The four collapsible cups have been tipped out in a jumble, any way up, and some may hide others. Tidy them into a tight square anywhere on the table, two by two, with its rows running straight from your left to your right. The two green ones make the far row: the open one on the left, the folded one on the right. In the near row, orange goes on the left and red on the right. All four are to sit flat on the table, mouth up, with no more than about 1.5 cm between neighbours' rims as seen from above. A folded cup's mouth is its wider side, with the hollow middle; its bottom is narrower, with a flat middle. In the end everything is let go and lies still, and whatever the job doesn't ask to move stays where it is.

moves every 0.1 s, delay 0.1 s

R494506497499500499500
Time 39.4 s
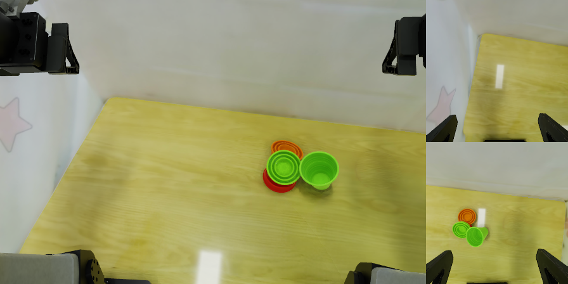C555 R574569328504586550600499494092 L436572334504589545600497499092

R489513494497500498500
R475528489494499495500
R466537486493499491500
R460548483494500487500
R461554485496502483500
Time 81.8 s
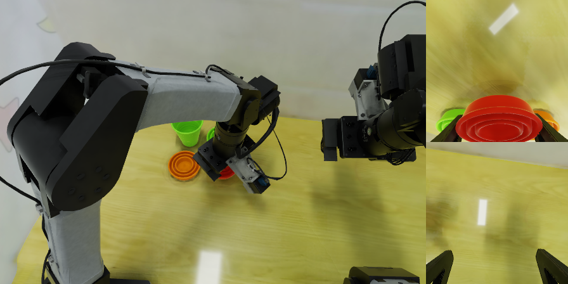C555 R562610322502590543600499496092 L503642332489598514426501432076

hold
L499506502
L498513504498500501490
L496516504497500502490
L495516505497500502490
L497508506
L499502504
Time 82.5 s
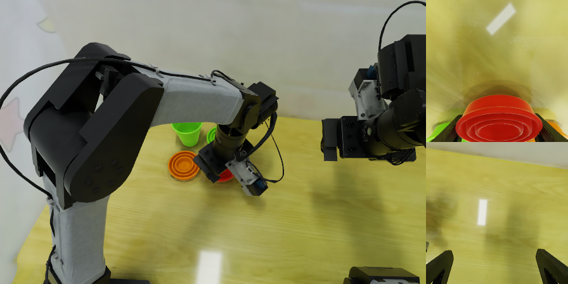C555 R562610322502590543600499496092 L502647333487598511426498433076

L499499503
L500499502
L500499502
L500499503
L500499502
L500499502
L501499502501500500517
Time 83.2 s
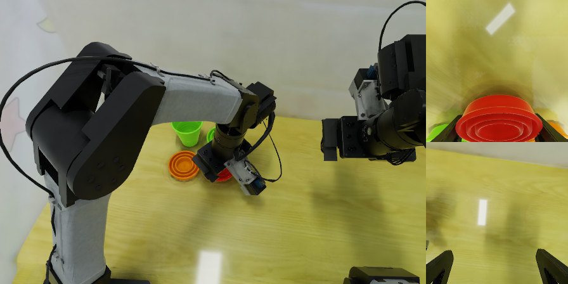C555 R562610322502590543600499496092 L502647333487598511426498433078

L501499501501500500517
L505482505503500498512
L509466509505500495500
L509451509505500495500
L507440506505500495500
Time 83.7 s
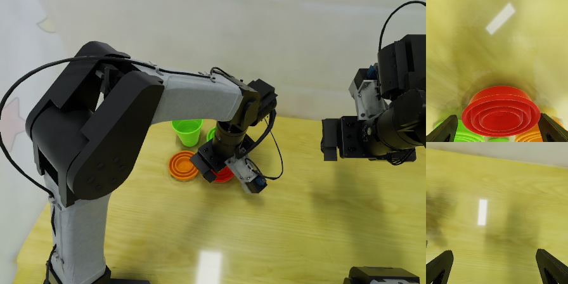C555 R562610322502590543600499496092 L502643334486598511426497433091

L501439501505500495500
L495444496504500496500
L489455490503500498500
L487462489502500498500
L489471490
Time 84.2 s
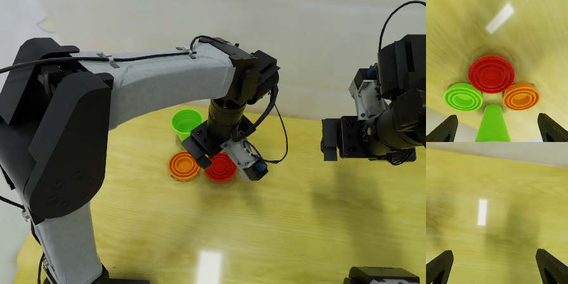C555 R562610322502590543600499496092 L499627331487598511426498433091

L490477491502500498500
L492485492501500499500
L492491492
L493494494
L494494495
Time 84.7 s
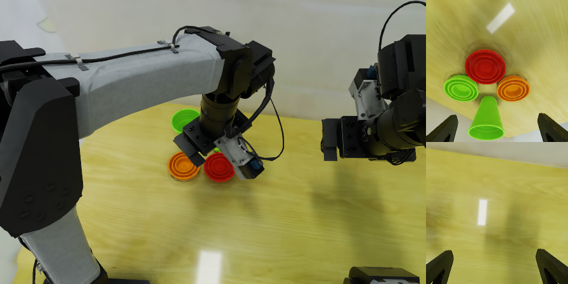C555 R562610322502590543600499496092 L497623330487598512426499433091

L495493496
L495492495
L496492495
L497493497
L498497498
